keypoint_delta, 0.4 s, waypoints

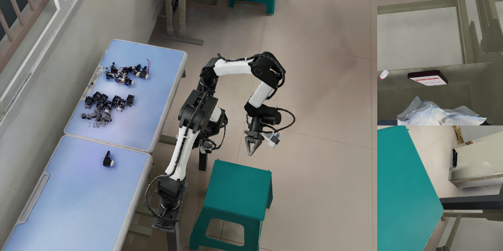R 274 1586 1006, -25 43 -87, -44 -85 -29, 0. L -28 1511 1032, -70 69 19, -31 -5 -95, 52. Camera 1605, 0 81 59, 100 0 0

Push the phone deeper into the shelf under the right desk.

R533491499529503497527504495 L487561488470456532471446522
